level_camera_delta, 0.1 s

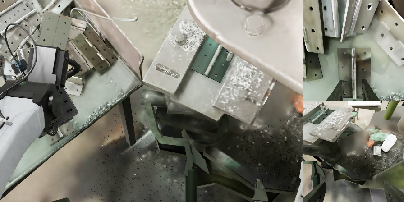R 216 602 92, 10 56 82, 99 -1 -12, 92. L -219 759 269, -22 95 24, 82 5 56, 30. Camera 1297, 0 93 37, 100 0 0

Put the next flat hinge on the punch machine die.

R500500500 L499485482537493529501
